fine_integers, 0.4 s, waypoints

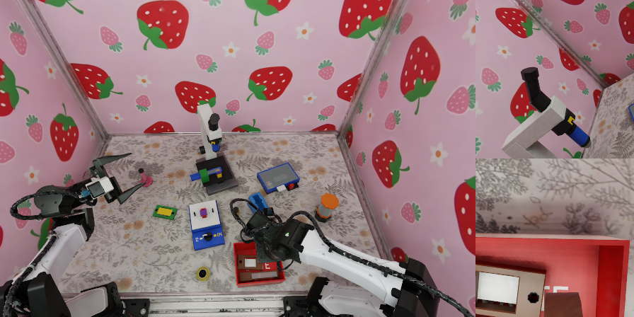R 142 -165 101, 28 5 -96, 10 -99 -2, 18. L 277 209 342, 42 -90 13, -59 -37 -72, 84. Camera -141 -67 884, 64 -1 -77, -2 -100 -1
14220,-16510,10088,-30687,-1552,-4493,1750,27720,20949,34209,10828,-15977,21619,8407

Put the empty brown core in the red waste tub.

14713,-16757,7112,-30868,-1299,-4809,440,27645,20910,34156,10849,-16040,21605,8422
